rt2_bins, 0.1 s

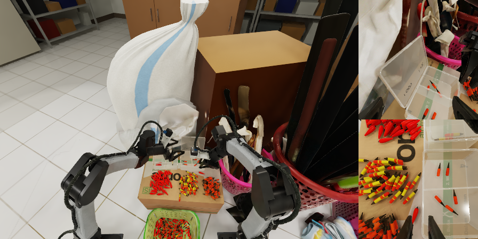R 303 -154 73, 1 55 -84, 100 -4 -2, 21. L 390 -45 103, 29 -91 -29, -91 -36 22, 85. Camera -91 -52 800, 70 0 -71, -1 -100 -2

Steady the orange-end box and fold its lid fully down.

0 128 128 128 128 128 128 195 128 128 128 129 128 128 21
